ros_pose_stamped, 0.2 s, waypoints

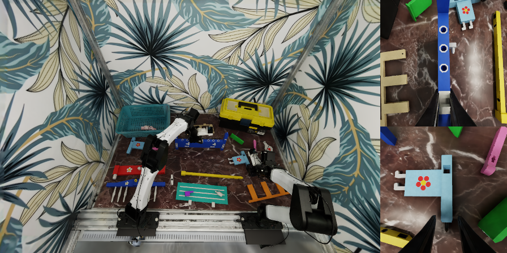R 274 -319 26, 48 6 -88, 21 -98 4, 43. L 418 -14 98, 0 -51 -86, -100 1 -1, 18. Camera -114 68 893, 63 -1 -78, 0 -100 2
right_pose: {position: {x: 0.2737, y: -0.3190, z: 0.0264}, orientation: {x: -0.963, y: -0.105, z: -0.249, w: 0.005}}
right_gripper: {position: 0.0431}
left_pose: {position: {x: 0.4175, y: -0.0141, z: 0.0983}, orientation: {x: 0.678, y: -0.685, z: 0.190, w: 0.187}}
left_gripper: {position: 0.0179}

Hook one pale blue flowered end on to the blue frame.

right_pose: {position: {x: 0.2807, y: -0.3180, z: 0.0219}, orientation: {x: -0.961, y: -0.105, z: -0.255, w: 0.000}}
right_gripper: {position: 0.0421}
left_gripper: {position: 0.0000}
